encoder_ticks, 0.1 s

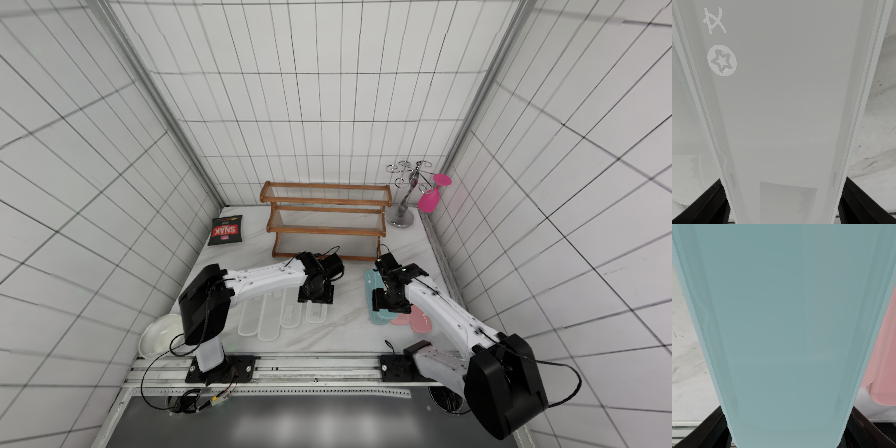R joints 21 71 44 -63 -1 24, 168 -240 76, 0 1 -100, -7 -100 -1, 72. L joints -56 111 81 -60 1 -52, 202 7 63, 0 -2 -100, -7 -100 2, 72. Camera -55 -59 791, 65 0 -76, 0 -100 0
2288,2851,2549,1331,2035,2324,72,1412,3310,2969,1370,2055,1455,72

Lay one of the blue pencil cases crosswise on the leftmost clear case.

2264,2833,2533,1329,2041,2258,31,1398,3331,2996,1352,2053,1395,32
